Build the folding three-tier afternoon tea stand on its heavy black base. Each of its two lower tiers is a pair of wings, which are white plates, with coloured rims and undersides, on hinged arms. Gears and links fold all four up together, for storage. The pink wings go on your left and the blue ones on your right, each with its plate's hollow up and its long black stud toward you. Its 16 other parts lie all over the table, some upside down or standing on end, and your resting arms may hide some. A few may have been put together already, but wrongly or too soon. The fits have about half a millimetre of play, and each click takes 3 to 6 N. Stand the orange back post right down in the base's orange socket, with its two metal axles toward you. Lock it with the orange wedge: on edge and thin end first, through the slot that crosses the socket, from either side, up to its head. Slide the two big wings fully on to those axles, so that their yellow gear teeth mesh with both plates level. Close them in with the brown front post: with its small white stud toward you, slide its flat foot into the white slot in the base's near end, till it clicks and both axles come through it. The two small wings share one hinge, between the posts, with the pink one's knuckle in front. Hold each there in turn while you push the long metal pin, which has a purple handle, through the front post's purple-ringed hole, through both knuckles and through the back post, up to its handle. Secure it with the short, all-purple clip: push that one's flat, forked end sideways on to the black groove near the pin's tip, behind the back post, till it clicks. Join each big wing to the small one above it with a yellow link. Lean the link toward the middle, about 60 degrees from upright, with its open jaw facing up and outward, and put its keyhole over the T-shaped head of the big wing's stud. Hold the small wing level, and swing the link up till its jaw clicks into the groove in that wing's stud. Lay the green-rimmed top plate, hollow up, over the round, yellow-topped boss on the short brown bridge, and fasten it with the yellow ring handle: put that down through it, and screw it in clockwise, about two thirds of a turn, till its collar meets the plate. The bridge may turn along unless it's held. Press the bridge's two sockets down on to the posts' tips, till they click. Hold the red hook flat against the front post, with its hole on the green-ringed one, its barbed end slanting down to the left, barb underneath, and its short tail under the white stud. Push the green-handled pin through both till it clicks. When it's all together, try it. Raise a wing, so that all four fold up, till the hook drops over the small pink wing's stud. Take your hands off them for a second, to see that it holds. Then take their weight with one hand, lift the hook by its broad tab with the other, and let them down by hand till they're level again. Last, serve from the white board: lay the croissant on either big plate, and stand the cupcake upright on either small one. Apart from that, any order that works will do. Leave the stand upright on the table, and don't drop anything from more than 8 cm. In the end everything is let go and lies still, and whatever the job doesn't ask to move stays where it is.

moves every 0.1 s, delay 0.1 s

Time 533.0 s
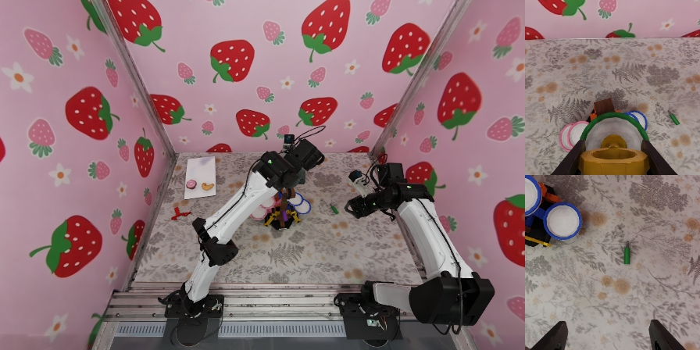C551 R586675351478589540589501546070 L524643366509571570600495491050

L499499506502504502490
L500501505502503501490
L500503506
L499495506503502498490
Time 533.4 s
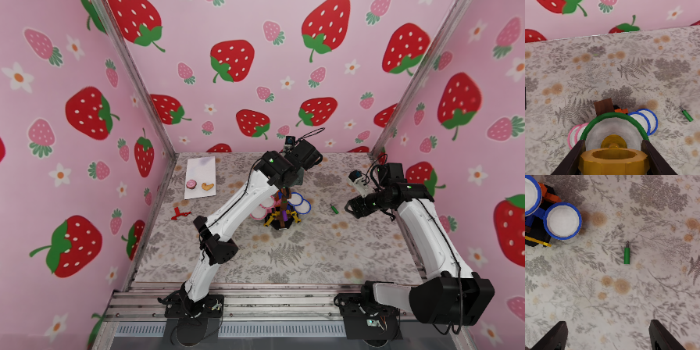C551 R586675351478589540589501546070 L523647368507573568599502488050

L497493504503502497490
L498493504503502497490
L498493502502501497490
L498493502502501497490
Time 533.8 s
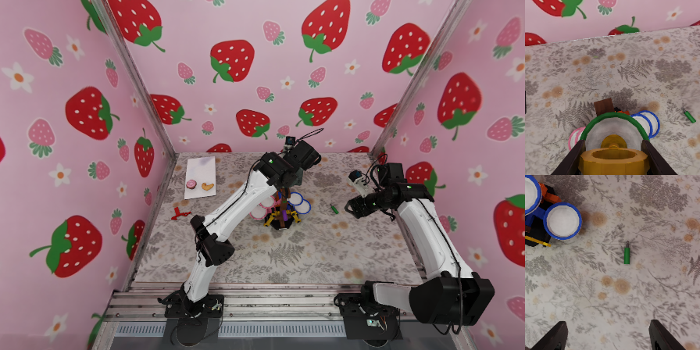C551 R586675351478589540589501546070 L522648369507572569599503486050

L498493502502500497490
L498493502502500497490
L498493501501500497490
L499493501501500497490
